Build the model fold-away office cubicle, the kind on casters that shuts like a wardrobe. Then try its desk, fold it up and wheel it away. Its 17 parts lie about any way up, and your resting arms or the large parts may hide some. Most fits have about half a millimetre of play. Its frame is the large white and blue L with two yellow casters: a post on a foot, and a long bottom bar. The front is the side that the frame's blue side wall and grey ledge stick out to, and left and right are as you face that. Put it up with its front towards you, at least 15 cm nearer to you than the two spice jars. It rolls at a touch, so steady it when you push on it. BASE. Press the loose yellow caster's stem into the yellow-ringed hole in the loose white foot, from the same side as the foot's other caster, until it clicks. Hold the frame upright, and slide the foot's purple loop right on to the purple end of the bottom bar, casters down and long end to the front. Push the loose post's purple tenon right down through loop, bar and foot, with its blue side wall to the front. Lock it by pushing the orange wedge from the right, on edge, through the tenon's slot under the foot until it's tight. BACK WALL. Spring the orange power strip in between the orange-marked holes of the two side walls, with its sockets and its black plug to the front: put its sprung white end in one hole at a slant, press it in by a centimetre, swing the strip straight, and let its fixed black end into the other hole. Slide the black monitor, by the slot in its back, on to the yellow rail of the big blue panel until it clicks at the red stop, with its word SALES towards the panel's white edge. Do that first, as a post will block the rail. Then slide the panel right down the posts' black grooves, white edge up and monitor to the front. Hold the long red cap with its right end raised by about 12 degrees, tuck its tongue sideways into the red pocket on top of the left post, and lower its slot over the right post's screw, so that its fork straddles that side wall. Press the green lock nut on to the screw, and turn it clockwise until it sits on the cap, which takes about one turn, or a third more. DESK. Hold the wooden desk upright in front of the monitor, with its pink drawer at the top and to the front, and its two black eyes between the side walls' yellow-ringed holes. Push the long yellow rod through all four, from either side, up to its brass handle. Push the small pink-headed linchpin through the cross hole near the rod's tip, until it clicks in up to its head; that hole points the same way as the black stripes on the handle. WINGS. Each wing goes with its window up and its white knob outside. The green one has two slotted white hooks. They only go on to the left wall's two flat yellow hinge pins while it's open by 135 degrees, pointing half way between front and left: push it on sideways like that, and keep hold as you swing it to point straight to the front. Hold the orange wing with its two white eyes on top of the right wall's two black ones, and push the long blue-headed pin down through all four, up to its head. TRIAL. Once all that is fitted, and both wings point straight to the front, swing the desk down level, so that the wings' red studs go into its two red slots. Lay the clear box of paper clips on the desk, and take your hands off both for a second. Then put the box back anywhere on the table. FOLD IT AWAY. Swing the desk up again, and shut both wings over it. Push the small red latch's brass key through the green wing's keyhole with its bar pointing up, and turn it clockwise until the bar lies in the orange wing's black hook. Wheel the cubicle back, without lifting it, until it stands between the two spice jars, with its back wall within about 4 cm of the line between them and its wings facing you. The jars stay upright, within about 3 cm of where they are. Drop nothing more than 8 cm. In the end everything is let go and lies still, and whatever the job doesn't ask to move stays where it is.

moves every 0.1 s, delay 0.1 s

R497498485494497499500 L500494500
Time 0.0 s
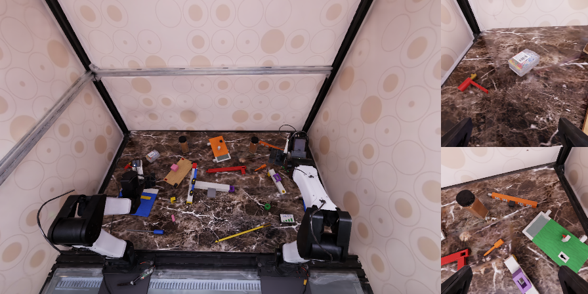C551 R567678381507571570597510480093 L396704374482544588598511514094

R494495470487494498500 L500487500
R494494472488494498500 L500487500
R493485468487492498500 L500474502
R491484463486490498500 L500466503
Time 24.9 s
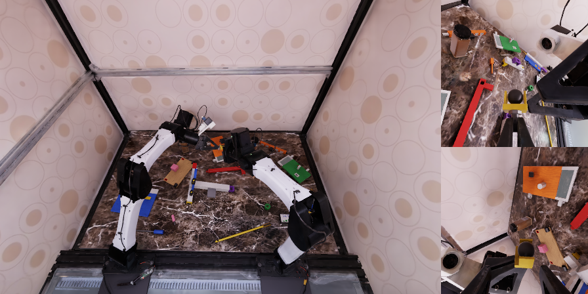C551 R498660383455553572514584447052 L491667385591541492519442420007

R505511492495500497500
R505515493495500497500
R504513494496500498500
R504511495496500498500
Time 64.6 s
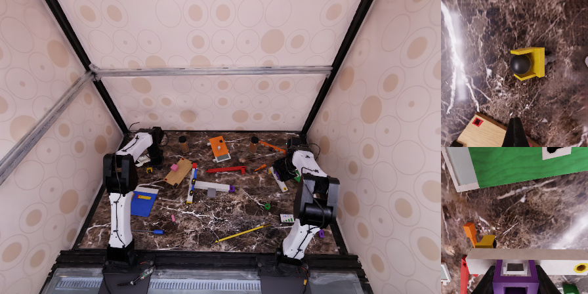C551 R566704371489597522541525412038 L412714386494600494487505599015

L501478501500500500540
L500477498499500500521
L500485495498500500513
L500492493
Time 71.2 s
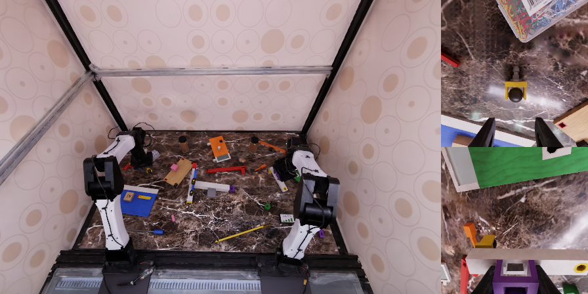C551 R566704371489597522541525412038 L398710382499600503596500527044

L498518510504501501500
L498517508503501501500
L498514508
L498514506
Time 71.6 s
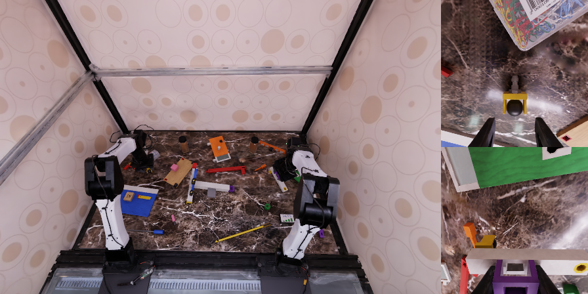C551 R566704371489597522541525412038 L397714383499600506596500527044

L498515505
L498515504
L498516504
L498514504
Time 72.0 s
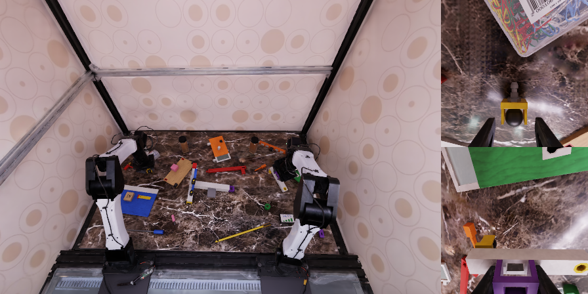C551 R566704371489597522541525412038 L397717384499600506596500527044

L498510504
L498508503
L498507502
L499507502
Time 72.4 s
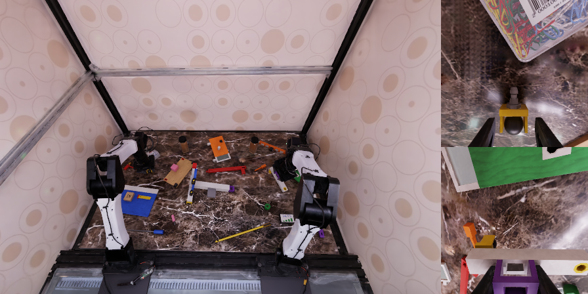C551 R566704371489597522541525412038 L397718384499600506596500527044

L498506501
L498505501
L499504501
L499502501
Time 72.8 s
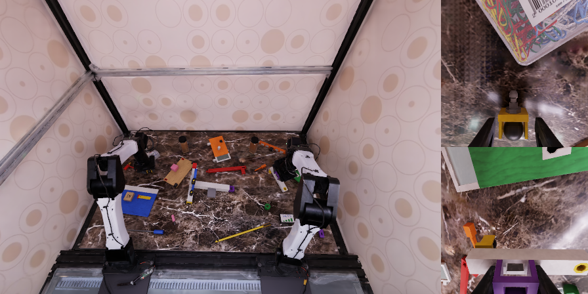C551 R566704371489597522541525412038 L397719384499600506597500526044

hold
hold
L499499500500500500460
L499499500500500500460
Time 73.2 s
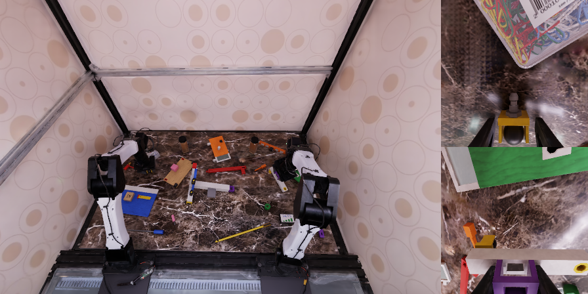C551 R566704371489597522541525412038 L397720385498600506597500526025

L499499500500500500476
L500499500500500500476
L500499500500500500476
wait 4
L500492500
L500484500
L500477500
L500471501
